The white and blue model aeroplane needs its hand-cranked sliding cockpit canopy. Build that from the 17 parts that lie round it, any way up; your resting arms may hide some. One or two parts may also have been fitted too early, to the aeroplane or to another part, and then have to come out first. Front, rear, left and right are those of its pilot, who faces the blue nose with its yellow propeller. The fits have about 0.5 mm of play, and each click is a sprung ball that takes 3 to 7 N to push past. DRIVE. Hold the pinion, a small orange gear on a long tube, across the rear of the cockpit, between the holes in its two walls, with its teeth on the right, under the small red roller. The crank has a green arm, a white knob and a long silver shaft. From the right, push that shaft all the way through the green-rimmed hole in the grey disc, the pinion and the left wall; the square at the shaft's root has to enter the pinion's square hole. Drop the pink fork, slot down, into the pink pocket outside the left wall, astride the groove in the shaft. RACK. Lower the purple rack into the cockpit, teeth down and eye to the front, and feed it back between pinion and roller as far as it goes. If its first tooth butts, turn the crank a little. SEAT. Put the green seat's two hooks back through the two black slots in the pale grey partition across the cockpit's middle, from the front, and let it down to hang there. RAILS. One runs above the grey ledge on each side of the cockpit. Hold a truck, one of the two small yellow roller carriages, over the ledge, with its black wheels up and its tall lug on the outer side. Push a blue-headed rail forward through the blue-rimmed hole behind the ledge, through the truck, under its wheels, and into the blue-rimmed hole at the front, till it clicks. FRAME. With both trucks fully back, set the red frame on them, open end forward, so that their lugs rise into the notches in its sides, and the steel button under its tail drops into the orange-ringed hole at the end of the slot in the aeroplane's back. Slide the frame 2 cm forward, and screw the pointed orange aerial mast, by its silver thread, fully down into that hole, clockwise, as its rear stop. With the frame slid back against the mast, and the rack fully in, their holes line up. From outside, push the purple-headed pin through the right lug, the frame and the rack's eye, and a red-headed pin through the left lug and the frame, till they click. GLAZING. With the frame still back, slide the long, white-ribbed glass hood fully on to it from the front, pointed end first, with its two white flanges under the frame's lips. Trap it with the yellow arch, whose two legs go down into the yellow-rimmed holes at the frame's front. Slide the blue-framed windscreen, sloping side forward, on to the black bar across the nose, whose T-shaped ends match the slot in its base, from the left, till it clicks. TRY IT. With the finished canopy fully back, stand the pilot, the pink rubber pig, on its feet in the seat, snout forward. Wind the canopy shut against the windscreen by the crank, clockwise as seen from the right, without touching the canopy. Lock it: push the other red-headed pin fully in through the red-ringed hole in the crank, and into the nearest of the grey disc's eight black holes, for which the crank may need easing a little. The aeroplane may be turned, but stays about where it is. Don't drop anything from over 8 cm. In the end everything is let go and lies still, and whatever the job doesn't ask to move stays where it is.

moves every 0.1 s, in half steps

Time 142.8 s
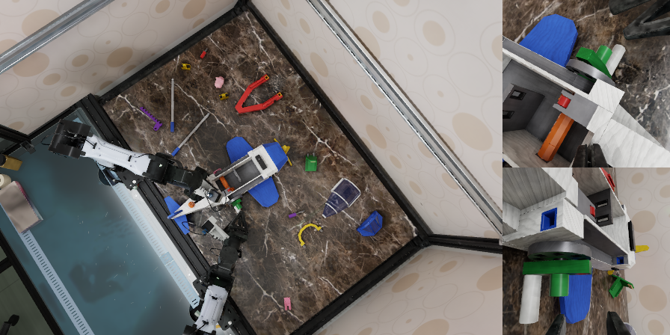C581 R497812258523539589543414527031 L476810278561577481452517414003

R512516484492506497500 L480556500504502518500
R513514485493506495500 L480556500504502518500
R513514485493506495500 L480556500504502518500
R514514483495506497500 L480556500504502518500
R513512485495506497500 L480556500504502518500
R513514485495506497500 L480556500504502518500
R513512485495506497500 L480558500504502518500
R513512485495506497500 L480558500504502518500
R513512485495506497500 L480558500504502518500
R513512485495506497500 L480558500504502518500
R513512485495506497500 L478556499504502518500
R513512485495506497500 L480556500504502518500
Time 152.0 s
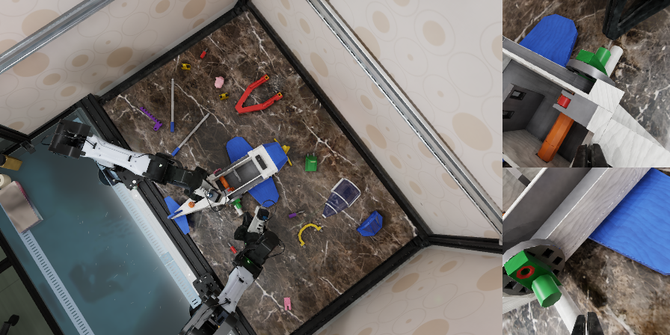C581 R502823258481561577588546486003 L476810278561577481452517414003

R490494483502492501500 L478558499504502518500
R488498486502492501500 L478558499504502518500
R490498490502494501500 L477558501504502518500
R491496491 L477558501504502518500
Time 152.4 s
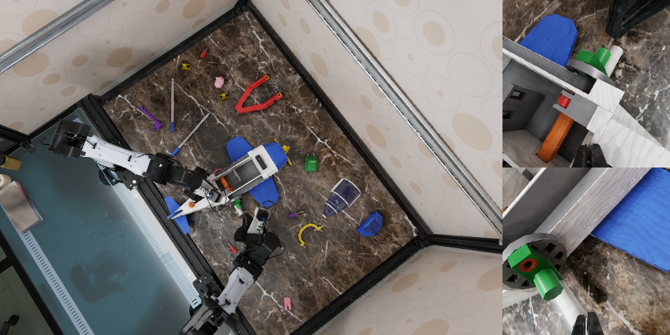C581 R501823257480561576588545487003 L476810278561577481452517414003

R493496493 L477558501504502518500
R493496493 L477560501505502521500
R493496493 L477560501505502521500
R493496493 L477560501505502521500
R493496493 L477558501504502518500
R493496493 L477558501504502518500
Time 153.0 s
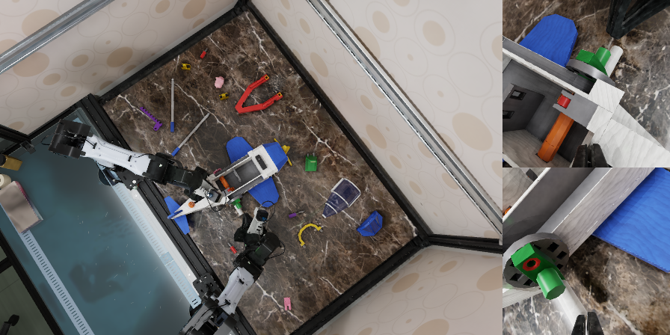C581 R501822257479561577588545489003 L476810278561577481452517414003

R496498492 L477558501504502518500
R495502494 L477560501505502521500
R496504495 L477560501505502521500
R496504495 L477560501505502521500
R496504495 L477558501504502518500
R496504495 L478558499504502518500
R496504495 L477558501504502518500
R498502496 L477560501505502521500
R498502496 L477558501504502518500
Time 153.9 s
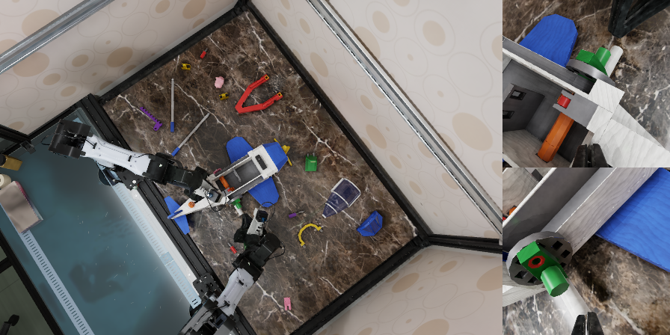C581 R501822257478560577588546489003 L476810278561577481452517414003

R498502496 L477560501505502521500
R498502496 L477558501504502518500
L477560501503502520500
L477558501504502518500
L477560501505502521500
L477560501505502521500
L474538501504502518500
L473516503504502515500
L474478501504502515500
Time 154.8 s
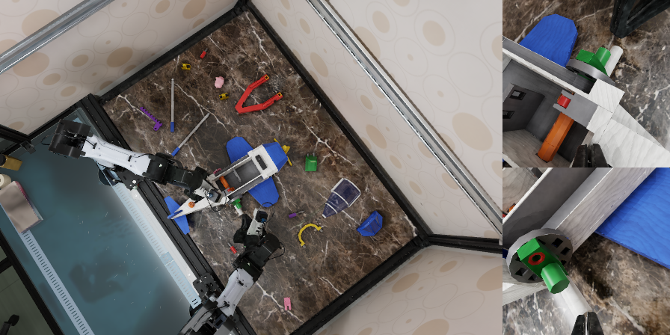C581 R500822256478560577588546489002 L476810278560578482452517414003

L477438501503502517500
L480430500503502512500
L490430497
L486464500
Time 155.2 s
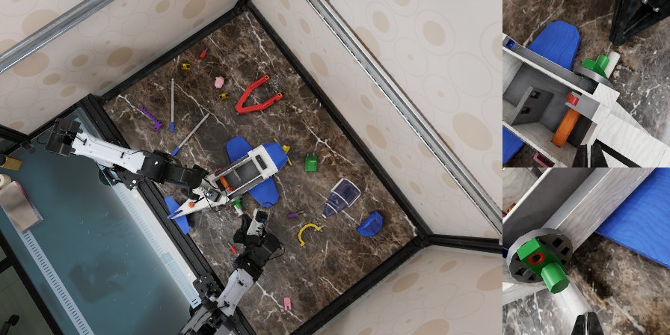C581 R500822256478560577588546489002 L475800278557580482451516414003

L486490500500502507500
L490494497
L496490495
L500486493
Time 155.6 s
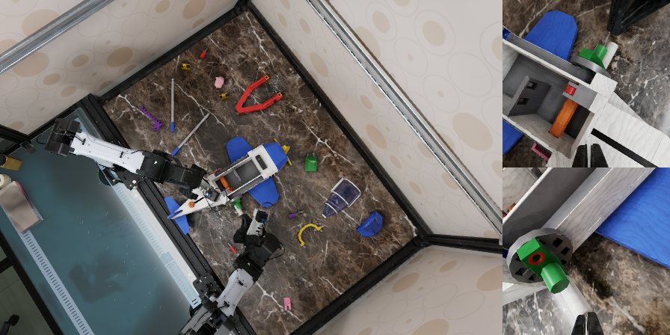C581 R500822256478560577588546489002 L473801279554582483450516415003

L502486494
L503484492
L503484492
L503484492
L503484492
L503484492
L503484492
L503484492
L503486495
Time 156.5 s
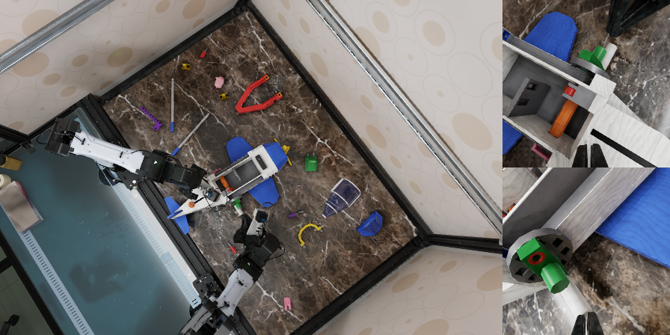C581 R500822256478560577588546489002 L473800278555582483450515415003

L501490496
L500496497
hold
hold
R502482501
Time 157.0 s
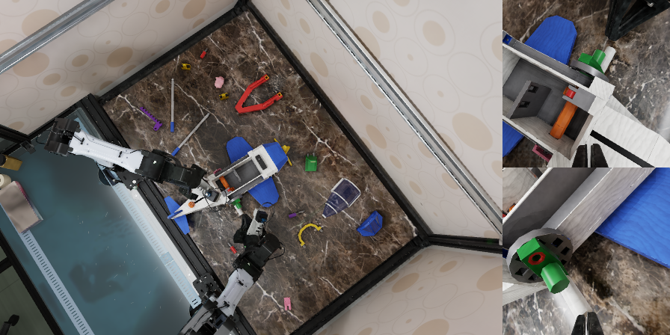C581 R500822256478560577588546489002 L473800278555582482450515415003

R500464500
R534454490492504487500
R572448482484508474500
R612462460469512461500
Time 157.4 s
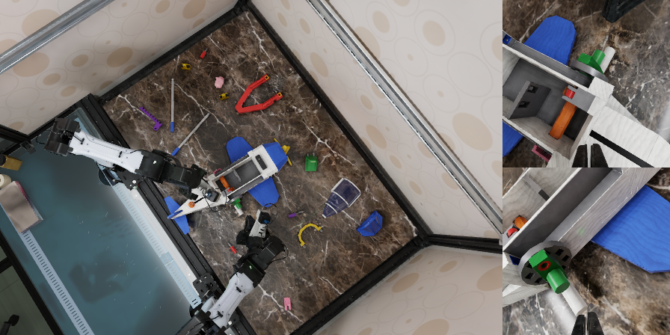C581 R506814255484563576591540486002 L473800278555582482450515415003

R627480433455512453500
R615494395439504454500
R598498371430498460500
R579504352423490467500
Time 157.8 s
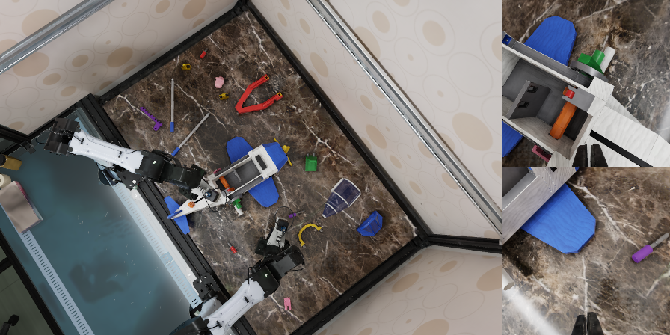C581 R526809242506579561596513474002 L473799278555581482450515415003

R567510341419484472500
R554522335415478481500
R548530330414476485500
R539534329414472493500
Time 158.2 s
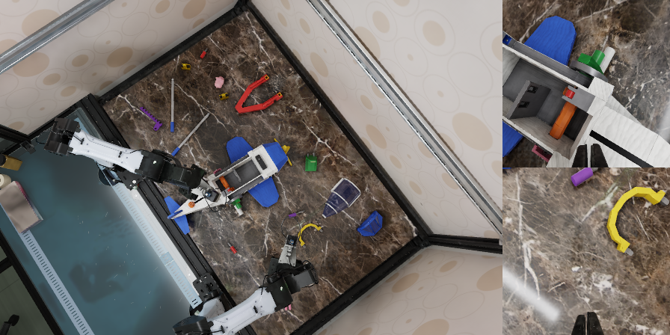C581 R537811219514594530597493479002 L473799278555581482450515415003

R534534325416470497500
R520528325417466507500
R509522322420462516500
R497514346429462523540
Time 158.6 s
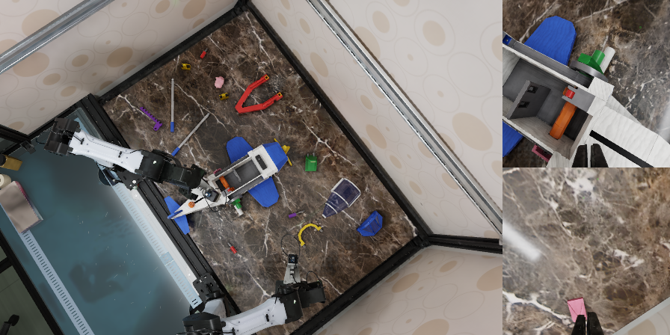C581 R541815193511599497599489494011 L473799278555581482450515415003

R490508367440464526540
R487500415458472521527
R492496450472482515505
R496494475481490509500
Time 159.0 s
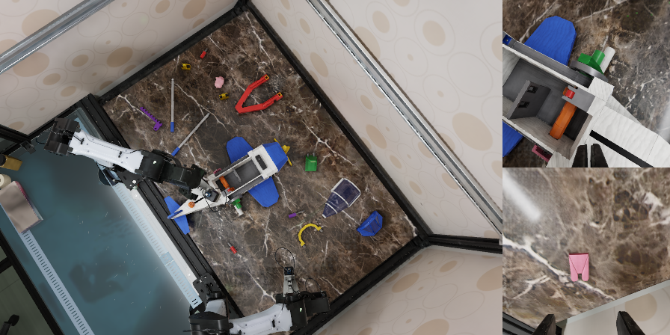C581 R540816182505598481600496507045 L473799278555581482450515415003

R498496482487494508500
R498514482490496507500
R500534480491498506500
R499542477491500506500
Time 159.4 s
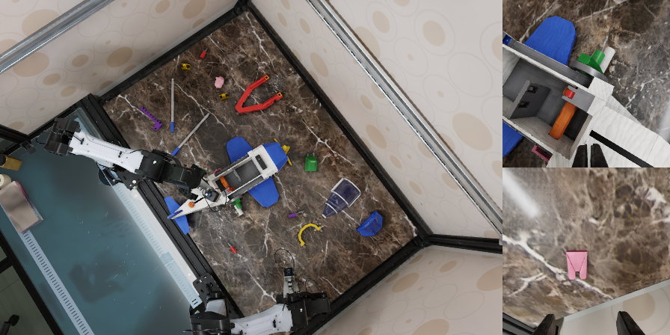C581 R540818181505598480600497509045 L473799278555581482450515415003

R495544479491500506500
R498530482491500506500
R500522486492498504500
R498514486491500506500
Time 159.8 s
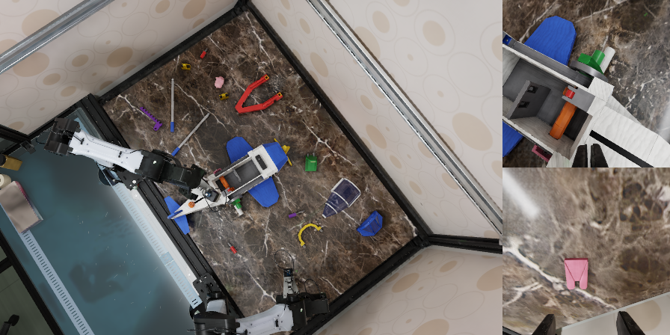C581 R541822180506598480600496509045 L473799278555581482450515415003

R495512487491500506500
R492510487491500509500
R489510487491500509500
R489510487491500509500
R489510487491500509500
R489510487491500509500
R489510487491500509500
R489510487491500509500
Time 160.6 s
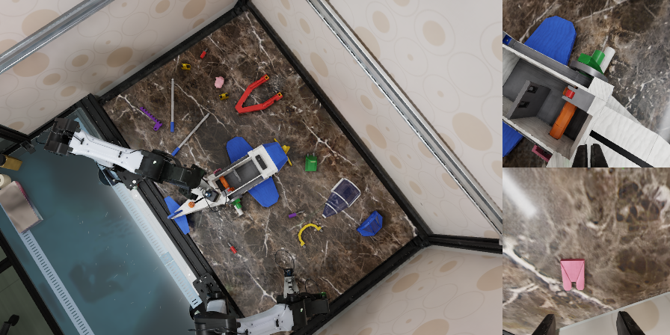C581 R541822180506598479599496509045 L473799278555581482450515415003

R488510486491500509500
R488508489493500507500
R490504493494500505500
R492502494
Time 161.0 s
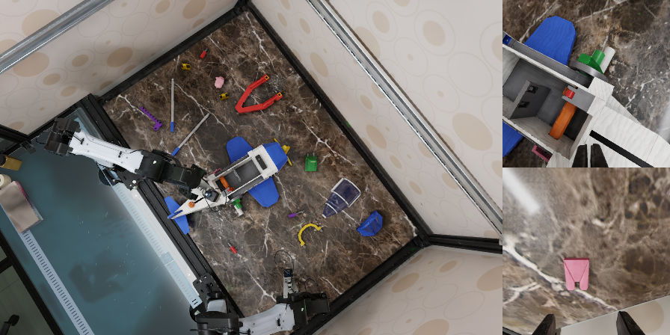C581 R541823179504597477600498509045 L473799278555581482450515415003

R493500495
R492502497
R492502497
R492502497
R492502497
R492502497
R494502498
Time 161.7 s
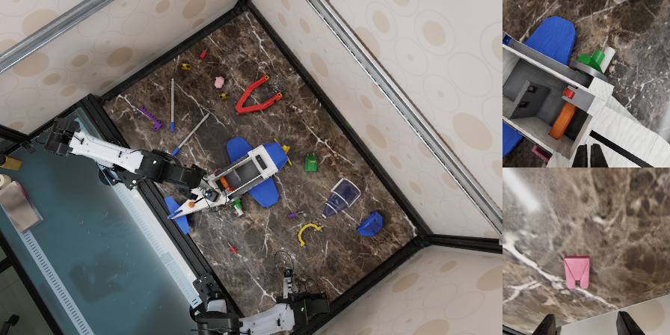C581 R540823178504597476600498509045 L473799278555581482450515415003

R494502498
R496500499
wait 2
R498508496503502502500
R496518492506502502500
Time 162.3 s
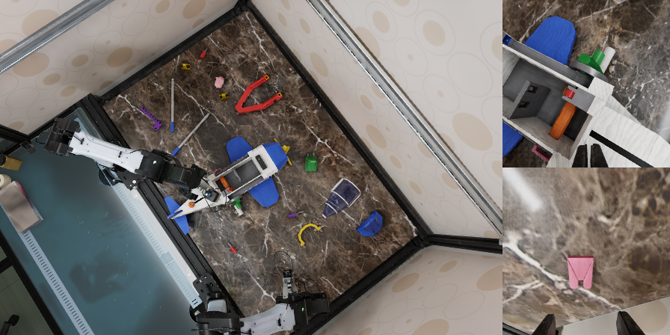C581 R540824177502597476600500509045 L473799278555581482450515415003

R497530488508502503500
R499534487509500501500
R507532493511498498500
R511524498511498495500
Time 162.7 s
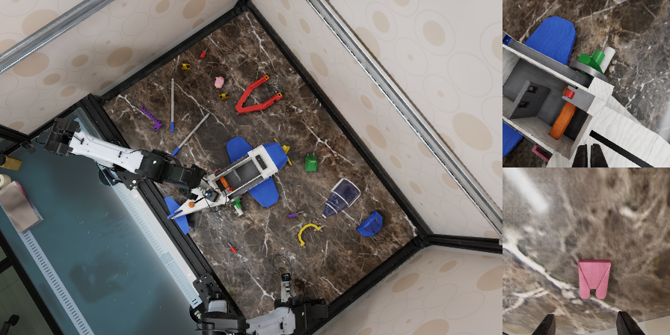C581 R538829174499597477600503507045 L473799278555581482450515415003

R513520502509496494500
R513518502506496495500
R510520503505498496500
R509518501505500496500
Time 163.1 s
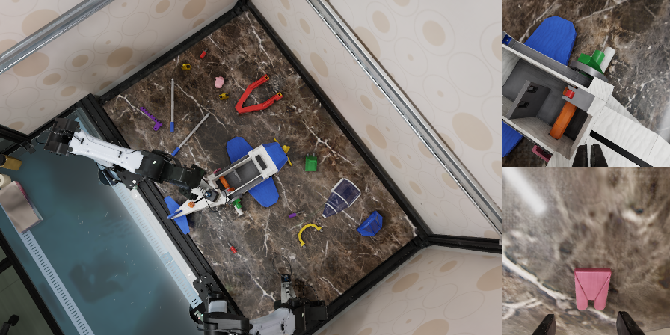C581 R538832174500598478600502508045 L473799278555581482450515415003

R509516501505500496500
R509514501505500496500
R509510504505500496500
R509508504505498496500
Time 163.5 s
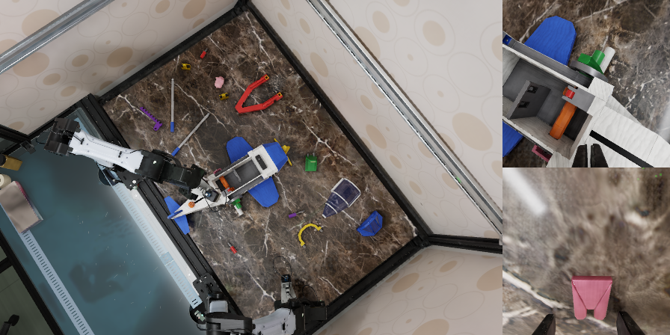C581 R539833173500598478600502508045 L473799278555581482450515415003

R508504506505500496500
R507504505
R504502505
R504502505
R504502505
R504502505
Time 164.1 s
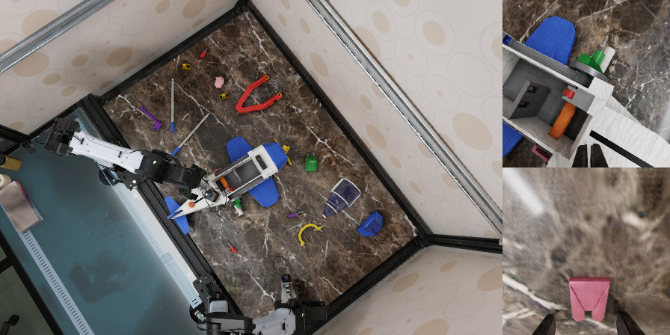C581 R539834173501598479600501509045 L473799278555581482450515415003

R504502505
R505502503
R505502503
R503502502
R503502502
R503502502
R502502504
R502502504
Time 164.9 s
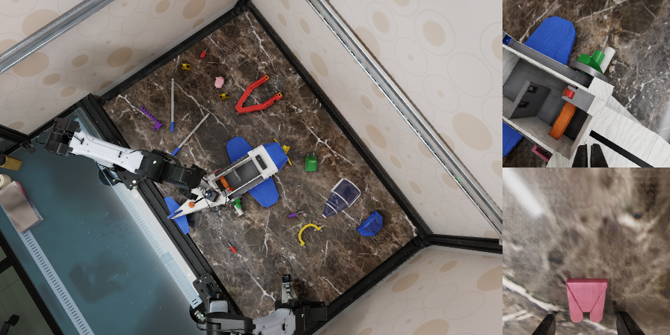C581 R539834173501598480600501508045 L473799278555581482450515415003

hold
hold
hold
hold
R502502501
